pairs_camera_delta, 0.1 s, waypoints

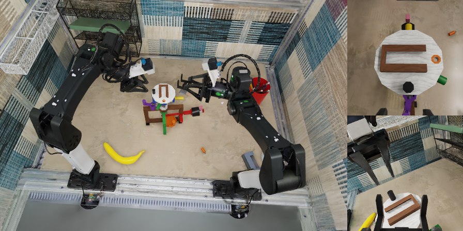R 60 -120 797, -95 -24 21, 32 -63 71, 51. L -110 -114 817, 68 32 67, 5 88 -47, 31. Camera 946, 2 -49 -87

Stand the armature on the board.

R: position x=-45 y=+28 z=-11 rotation rx=+14.0 ry=-8.0 rz=-11.2 grip=-40 | L: position x=+2 y=+2 z=+0 rotation rx=-0.7 ry=+0.8 rz=+0.3 grip=+1
